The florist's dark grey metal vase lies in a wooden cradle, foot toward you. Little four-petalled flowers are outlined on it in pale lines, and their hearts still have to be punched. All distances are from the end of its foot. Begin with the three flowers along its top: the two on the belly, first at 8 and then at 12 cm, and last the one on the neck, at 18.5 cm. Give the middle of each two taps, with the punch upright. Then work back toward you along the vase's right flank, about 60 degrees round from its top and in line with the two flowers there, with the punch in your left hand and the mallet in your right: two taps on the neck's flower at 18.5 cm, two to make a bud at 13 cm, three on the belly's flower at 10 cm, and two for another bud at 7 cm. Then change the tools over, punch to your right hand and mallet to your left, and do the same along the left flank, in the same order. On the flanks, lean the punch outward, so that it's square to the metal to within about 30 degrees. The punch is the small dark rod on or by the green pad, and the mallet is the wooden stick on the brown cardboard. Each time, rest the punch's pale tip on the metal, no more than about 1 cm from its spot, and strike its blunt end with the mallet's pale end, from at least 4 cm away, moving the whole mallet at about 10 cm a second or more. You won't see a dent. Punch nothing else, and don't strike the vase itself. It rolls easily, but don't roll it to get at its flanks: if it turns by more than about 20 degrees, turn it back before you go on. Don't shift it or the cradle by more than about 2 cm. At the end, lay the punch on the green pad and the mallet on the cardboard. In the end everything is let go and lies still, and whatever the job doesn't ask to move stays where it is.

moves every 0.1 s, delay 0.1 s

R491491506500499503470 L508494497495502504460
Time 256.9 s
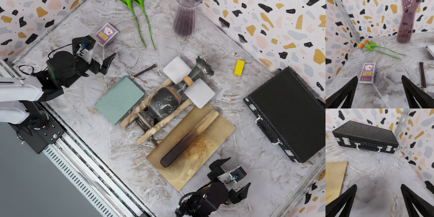C580 R566702230578543545557481420098 L446693342557534575576513437099

R482483512501497506470 L516489494489505508460
R476478518502497508484 L524486492485506511461
R474479521503497509500 L527490489482507512481
R473492518500498511500 L524508483478507516490
R471501514498499512500 L519521480476507519500
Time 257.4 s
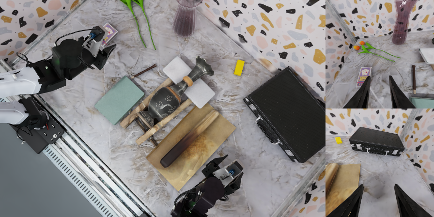C580 R559695236572546551563486424069 L455686342557546568572512431041

R472501514498500512500 L518525480475506521500
R473496515499501511500 L518521480476506520500
R474494516500501510500 L519517480477505519500
R474494516500501509500 L519516479477504518500
R473495515499501508500 L518517479477504519500
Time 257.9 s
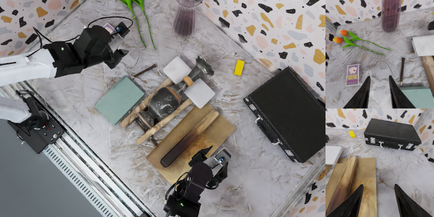C580 R546696244562558554569493428069 L465691338548574548563508423041

R474496516499502508500 L517518479477503519500
R474497516498502508500 L515518478478502520500
R475501516498502507500 L514519477478502520500
R476504514497502507500 L512519477479502520500
R479505512497503506500 L508518478480501519500
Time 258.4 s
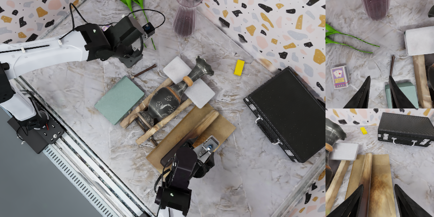C580 R534695252554564555572499431069 L477696334533591526558502419041

R484503510498503504500 L503516480483500517500
R489503507498503503500 L499515481486500515500
R492504505499503502500 L496514483488500513500
R494504505499503501500 L496513485490499511500
R495503506 L497511487492499509500
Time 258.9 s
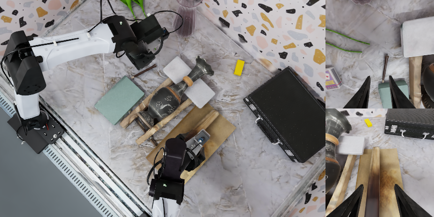C580 R528699256549569553572501431069 L482702330519598510557498418041

R496501507 L498510489493499508500
R497499507501502500500 L500509489493499507500
R497499507 L501509490494499507500
R497498508 L499508490494499507500
R498497507 L497506491495500506500
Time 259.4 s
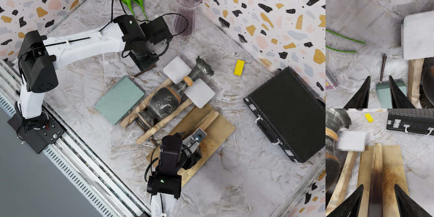C580 R525702256548571551572501431069 L484705329513599505558497418041

R500494507 L496504492496500505500
R502492506502502499500 L495503493497500504500
R502492506502502499500 L496502493497499503500
R502493505502502499500 L496502494497499503500
R502495504 L497502494497499503500
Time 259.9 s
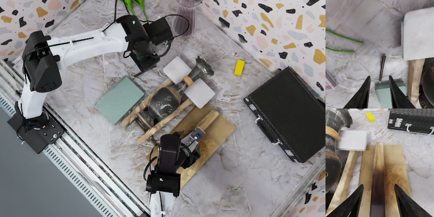C580 R525702257548571552572502431069 L483706328510599503558497418041

R501496503 L498502495498500503500
R501498501 L498502496
L498501497
hold
hold
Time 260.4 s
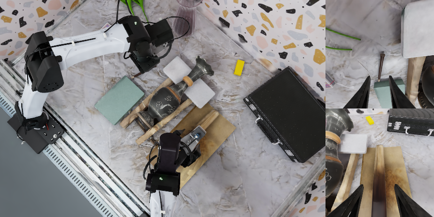C580 R525700258549570552571502430069 L483706327508600501558497418041

hold
hold
R499511500 L502510501500500498500
R499520501 L502518501
R499526501 L503523501
R499521499 L503518502
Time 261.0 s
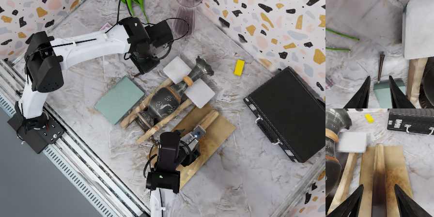C580 R525704258549571551571501430069 L482709326508600501558496419041

R499516499 L504516503
R500511501 L502516502
R500513500 L500516501
R500514499 L500516501
R500512499 L501515501
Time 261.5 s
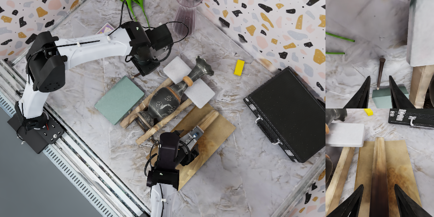C580 R525710258549571551571501430069 L483713326509600501558496419041

R500511499 L501514501
R499511498 L500514501
R499512497 L499514501
R499509497 L499511501
R499506497 L499509501
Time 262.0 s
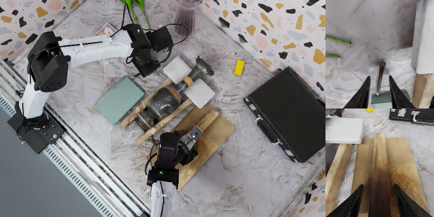C580 R525713259549571551571501430069 L483716326509600501558496419041

R500503498 L499507501
R499504497 L499506501
R499504496 L498506500
R499504496 L498506500
R500504497 L498506500
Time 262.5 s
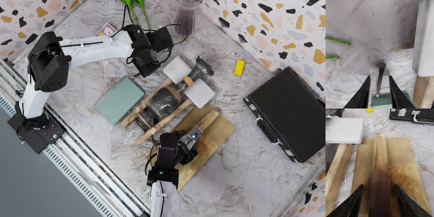C580 R525714259549570551571502430069 L484717326509600501558496419041

R500502499 L499503501
L500502501
hold
hold
R500500499499500500460 L500502500500501499460
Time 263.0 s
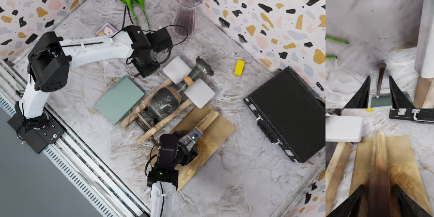C580 R525714258549570552571502430069 L483718326509600501558496419041

R500500499499500500460 L500502500500501499460
R500500499499500500460 L498502502501501500483
R500500499499499500464 L497502501501500501489
R500500499499499500464 L498502502502500501489
R500500499499499500464 L497502502502500501489
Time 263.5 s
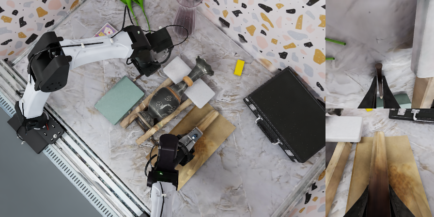C580 R525714258550570552571502430037 L484718326511599500557494418012

R500500499 L499487500501501498490
R500500499 L500472500501501495490
R500500499 L501459499501501493490
L505446496500502488490
L509434493500503482490
L510438494500503481490
L511441492500504478490
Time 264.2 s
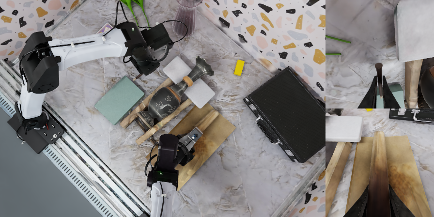C580 R525714258549570552571501430037 L485708324519598498556488418012

L515446492499505475490
L516448490499506473490
L521444491500507470490
L523442491501508467490
L524442491502509466490
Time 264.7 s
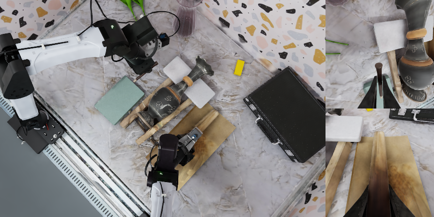C580 R525714258549570552571501430037 L488696319541591493548472417012

L523443490503510466490
L524444490504510466490
R498485500500498499490 L523446491504510468490
R498470501500495497490 L521448493505510470490
R498456502501493495490 L520449494505509471490
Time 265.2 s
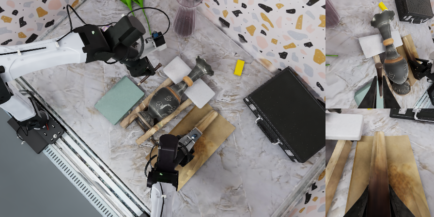C580 R524714257548572550573500431037 L492686313564576487531459414012

R501458509504495494490 L516455497505507476490
R501451515507492491490 L514453495506508475490
R501446517507488488490 L514450493506509473490
R500449517508488489490 L512452494506509474490
R499442519510485486490 L512448492507511472490
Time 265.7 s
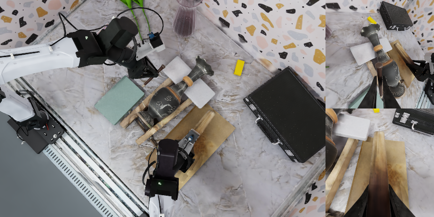C580 R523704253545573552580492441037 L495682310576563481516454413012

R498441521510483484490 L513445490509512469490
R497439520509481481490 L511445486510514467490
R496437520510480480490 L510443484510515465490
R495438520510480478490 L509442484511515464490
R495438520511480478490 L508441483512516463490
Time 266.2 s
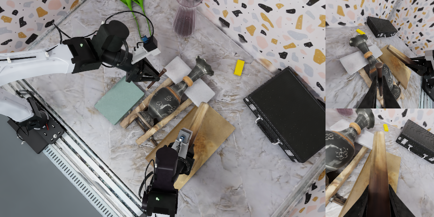C580 R521691254543566562590478461037 L497677305585544472495454411012

R495439519511480477490 L506441483513516463490
R495440518511481477490 L504442482514516463490
R495440518512482476490 L501444481515516464490
R494441518513482475490 L499448480516517464490
R494441518514483475490 L497454479516517465490
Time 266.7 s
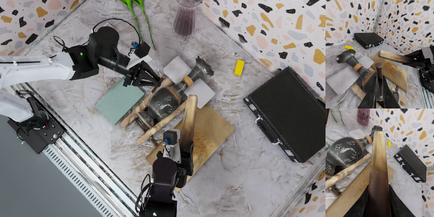C580 R518679255539557572589457486037 L498670298589521460469465412012

R494440517515483474490 L496461478517517466490
R493441516516484474490 L494471477517517469490
R493442515516485474490 L493474477518517469490
R493442515517486473490 L491478476519516469490
R493440515518486473490 L489482475519516469490
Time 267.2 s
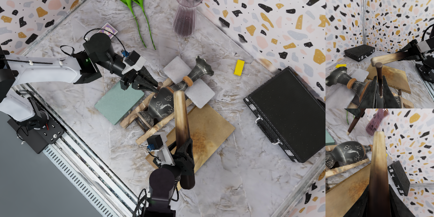C580 R516670256536547581575434505037 L497666292584502445446487417012

R493440514518487473490 L488495475519515471490
R493441513519489475490 L489503478518513473490
R494444512519492480490 L490503483516510477490
R494444511520492479490 L492493488513507481490
R494443511520492477490 L494482492510504484490
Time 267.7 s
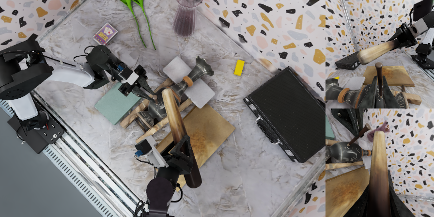C580 R513663258532537587553416515037 L494673285574494433433508426012

R493441510521491474490 L496480495508502486490
R492440509522491473490 L498483497506501489490
R494443508521494480490 L499486497505500492490
R493443507522494479490 L500488498504500493490
R493443506522494478490 L500489498503500494490
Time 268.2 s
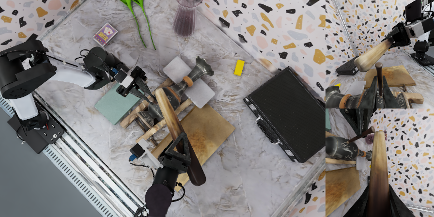C580 R511659259530526592527406518037 L493671284571491430432518429012

R494447505522495482490 L500490499502500495490
R495452504522496484490 L500492500502499497490
R495455504522497486490 L501495501
R495459503522498486490 L501496501
R495462504521498487490 L501496501
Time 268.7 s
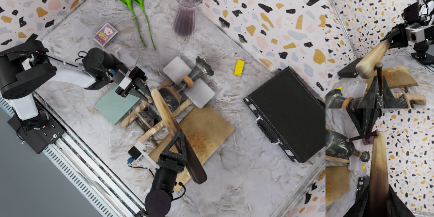C580 R510657260528517595507401516037 L493670283570490429433523430012

R495462504520498490490 L501496501
R496461503518498493490 L501496501
R496459503518498496490 L501497502
R496460502517498498490 L502499502
R496461502517498499490 L502500502
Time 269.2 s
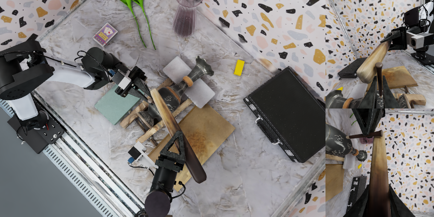C580 R510658260528512595497401513037 L493669283570490429433524430012

R496462502517498499490 L502500502
R496462502517498500490 L501500501
R496464502516498500490 L501501501
R497469501514499500490
R498473501512499500490
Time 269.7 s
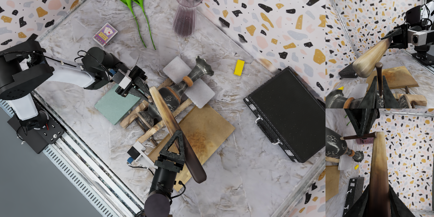C580 R509654260527506596496400507037 L493669284571490430433523429012

R499478500509500500490
R502484500506501501490
R503490499504502501490
R503493500502502501490
R503495500
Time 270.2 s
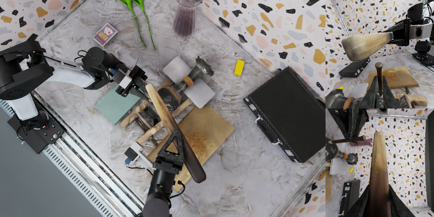C580 R508649261525498597496400499037 L493669284571490430434523429012

R502497500
R502498500
hold
hold
R501502500
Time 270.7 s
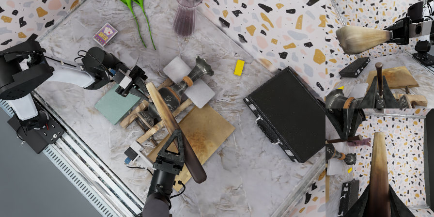C580 R508647261526497597497400498037 L493669284571490430434523429012

R500502500
R500503500
R500503500
R500502500
hold
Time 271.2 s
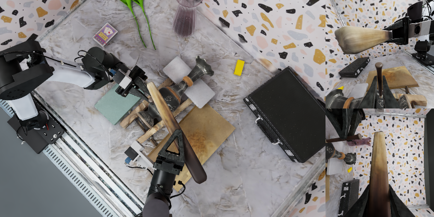C580 R508647261526497596497400498037 L493669284571490430433523429012

hold
hold
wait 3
L501503501498500502490
L502506501497500504490
L502507501497500505490
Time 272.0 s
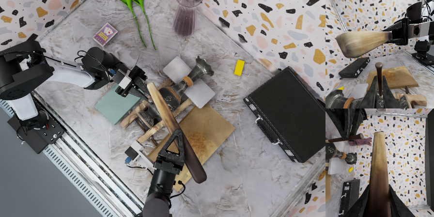C580 R508648261526498597497400499037 L493669283571490430433523429012

L503510502496499506490
L504513503496499508490
L505513504495498508490
L505514505495498509490
L506515505495497509490
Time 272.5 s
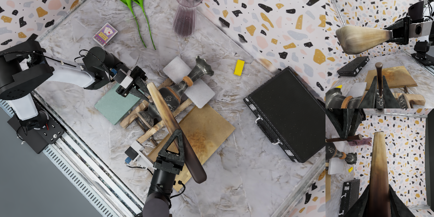C580 R508648261526498597497400499037 L493670284571491430432520429012

L506515506495497509490
L507515506495496509490
L507515507495496509490
L507515507496496508490
L506515506496496508490
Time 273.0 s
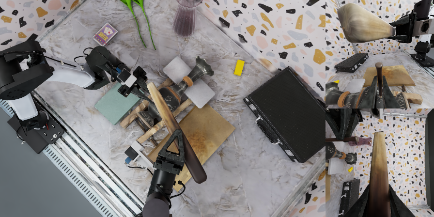C580 R508648261526498597497400499037 L494673284573494431432512427012

L506515506496496508490
L506516506496496509490
L506517506496496509490
L505517506496496509490
L505516506497496508490
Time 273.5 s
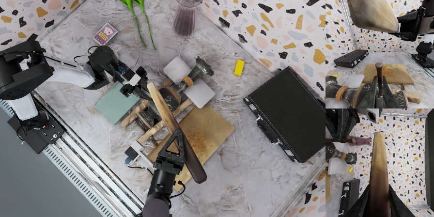C580 R508648261526498597497400499037 L495676285575496433434505425012

L500500500500500500490
hold
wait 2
L498494498502501496490
L496488496504503492490
L496488496504503492490
